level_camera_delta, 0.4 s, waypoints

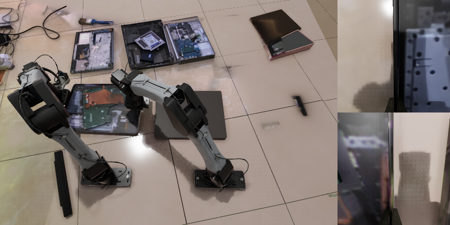R -145 799 458, -1 99 17, 100 3 -8, 5. L -497 793 483, -1 98 17, 99 3 -11, 5. Camera 847, -1 88 47, 100 1 0

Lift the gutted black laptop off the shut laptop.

R507508497498502495525 L505517498497502496495
